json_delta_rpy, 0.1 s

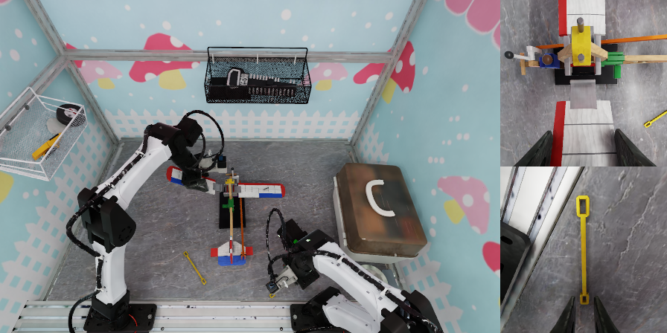R 107 -223 47, -3 5 -100, 84 54 0, 19. L 371 71 190, 3 -35 -93, -100 -7 -1, 60. Camera -117 -75 883, 63 -1 -78, 0 -100 1

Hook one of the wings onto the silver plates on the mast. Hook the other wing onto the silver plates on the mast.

{"right": {"grip": 0.18}, "left": {"position": {"x": -0.3, "y": -1.8, "z": -0.4}, "rotation": {"roll": 0.4, "pitch": 0.2, "yaw": 0.0}, "grip": 0.48}}
